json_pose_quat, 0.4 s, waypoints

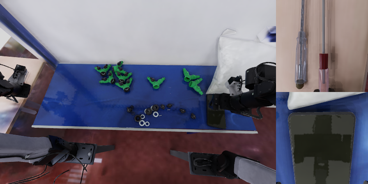R 235 -357 50, 15 -2 -99, -17 -99 0, 91. L 265 642 63, 32 61 -73, 11 -79 -61, 11. Camera 58 -4 548, 42 6 -90, 7 -100 -4
{"right": {"position": [0.235, -0.357, 0.050], "rotation": [0.005, 0.994, -0.084, 0.075], "gripper": 0.091}, "left": {"position": [0.265, 0.642, 0.063], "rotation": [0.326, -0.929, 0.001, -0.173], "gripper": 0.011}}

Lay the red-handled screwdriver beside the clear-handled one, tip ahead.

{"right": {"gripper": 0.092}, "left": {"position": [0.266, 0.642, 0.064], "rotation": [0.328, -0.928, 0.000, -0.175], "gripper": 0.005}}
